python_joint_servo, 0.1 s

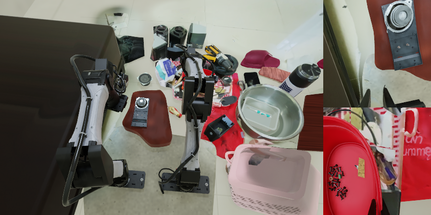R joints 1 135 110 -58 23 96, 485 -196 116, 12 -39 -91, -98 8 -16, 3. L joints 9 78 72 -75 5 23, 254 160 257, 18 -6 -98, -26 -97 1, 14. Camera -96 -40 917, 48 3 -88, 7 -100 0
right.servo_j([0.013, 2.354, 1.922, -1.020, 0.406, 1.668])
right.gripper.move(0.003)
left.servo_j([0.153, 1.355, 1.253, -1.301, 0.087, 0.408])
left.gripper.move(0.014)

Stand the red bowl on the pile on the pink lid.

right.servo_j([0.014, 2.377, 1.897, -1.016, 0.449, 1.686])
right.gripper.move(0.000)
left.gripper.move(0.013)
